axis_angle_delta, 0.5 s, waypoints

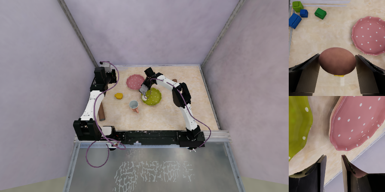R 472 42 76, 24 47 -85, 40 75 53, 25. L 398 305 269, 89 -1 -45, -1 -100 0, 58. Camera -167 25 965, 49 3 -87, 1 -100 -3

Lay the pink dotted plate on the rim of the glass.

right position: 0.1 0.0 -0.7; rotation: -0.65 0.68 -0.32 0.9; gripper: 2.4
left gripper: 5.1
